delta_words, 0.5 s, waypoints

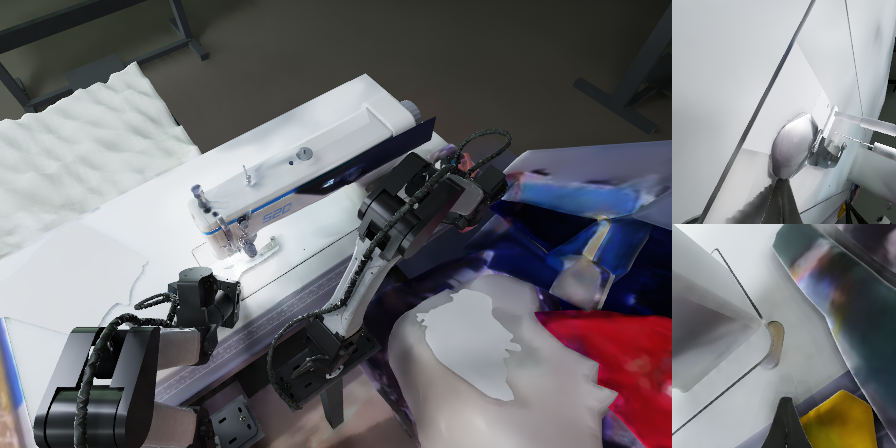R 186 842 592, -33 72 62, 92 40 2, 0. L -236 851 390, 13 66 74, 16 -75 64, 0. Camera 862, -2 84 54, 100 2 0

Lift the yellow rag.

R right 2 up 29 near 19 tipnear 7 cw 5 tipright 7 open 40 L left 7 up 2 away 7 tipaway 1 cw 1 tipleft 2
